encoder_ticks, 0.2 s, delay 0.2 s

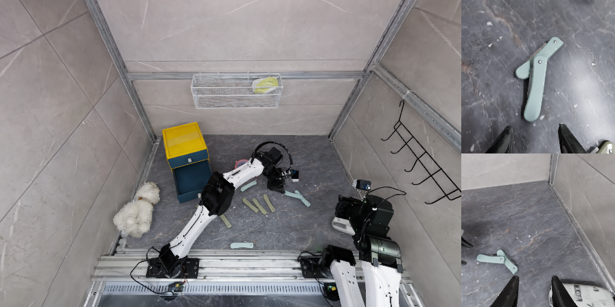R joints -14 21 38 -48 0 0, 190 -355 228, 83 -22 -51, -25 -97 0, 33. L joints -46 147 132 -52 32 50, 336 -181 60, -15 -61 -78, -97 23 2, 44. Camera -135 70 875, 65 1 -76, 0 -100 -1
1885,2282,2481,1507,2050,2048,33,1522,3723,3550,1461,2411,2616,44

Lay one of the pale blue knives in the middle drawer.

1885,2282,2481,1507,2050,2048,33,1522,3718,3541,1467,2408,2614,43
